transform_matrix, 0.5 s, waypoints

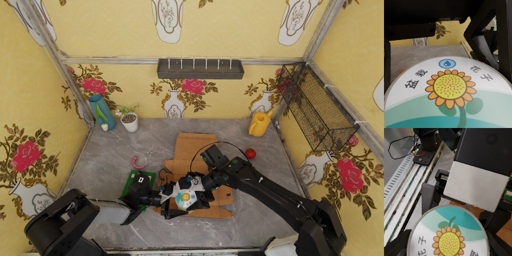R 184 -9 180, -22 74 -64, 96 29 0, 80. L 184 -6 132, -8 -99 -14, -100 8 -1, 73. Camera -68 -16 845, 66 -2 -75, -2 -100 1
right matrix: -0.187 0.957 -0.222 0.184 0.611 0.290 0.736 -0.009 0.769 0.002 -0.639 0.180; gripper: 0.080
left matrix: -0.020 -0.997 -0.076 0.184 -0.134 0.078 -0.988 -0.006 0.991 -0.009 -0.135 0.132; gripper: 0.073

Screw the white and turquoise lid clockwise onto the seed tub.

right matrix: 0.045 0.997 0.063 0.190 0.637 -0.077 0.767 -0.009 0.769 0.005 -0.639 0.180; gripper: 0.039
left matrix: -0.018 -0.996 -0.087 0.182 -0.132 0.089 -0.987 -0.005 0.991 -0.006 -0.133 0.131; gripper: 0.032
